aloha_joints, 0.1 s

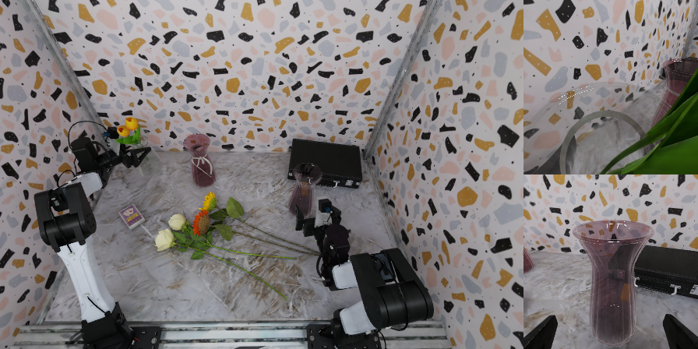R joints 10 85 10 69 -1 0, 355 -246 155, 98 17 -9, 17 -99 0, 98. L joints 19 134 97 26 63 11, 603 361 192, 73 -68 -7, -68 -73 -2, 62. Camera -132 -60 888, 65 -2 -76, -1 -100 2
[0.334, 2.335, 1.695, 0.462, 1.091, 0.186, 0.63, 0.178, 1.489, 0.180, 1.209, -0.013, 0.006, 1.00]

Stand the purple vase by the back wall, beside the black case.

[0.338, 2.389, 1.700, 0.466, 1.085, 0.194, 0.23, 0.174, 1.484, 0.181, 1.211, -0.027, 0.004, 1.00]
